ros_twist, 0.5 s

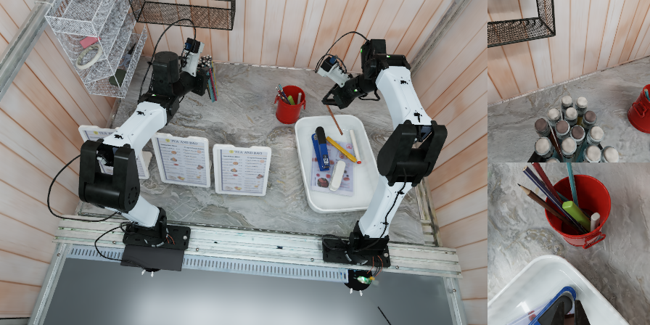R 440 -190 186, 22 52 -82, 81 -57 -14, 9. L 459 196 259, 85 -41 -33, -43 -90 1, 31. Camera -188 38 921, 46 2 -89, 8 -100 2

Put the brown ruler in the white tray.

right_twist: {linear: {x: -0.062, y: -0.067, z: -0.070}, angular: {x: -0.18, y: 0.36, z: -0.26}}
right_gripper: {position: 0.003}
left_twist: {linear: {x: 0.000, y: 0.000, z: 0.000}, angular: {x: 0.00, y: 0.00, z: 0.00}}
left_gripper: {position: 0.000}
